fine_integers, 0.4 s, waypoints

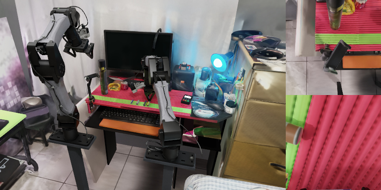R 465 -33 18, 2 1 -100, 93 36 2, 57. L 274 271 327, 50 0 -86, 0 -100 -1, 91. Camera -626 -267 669, 84 21 -50, 24 -97 0
46507,-3258,1784,17719,25771,287,5733,27412,27122,32744,-30276,78,-8179,9125

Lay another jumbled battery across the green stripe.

46505,-3260,1793,17716,25754,323,5082,27409,27115,32741,-30277,80,-8182,9168
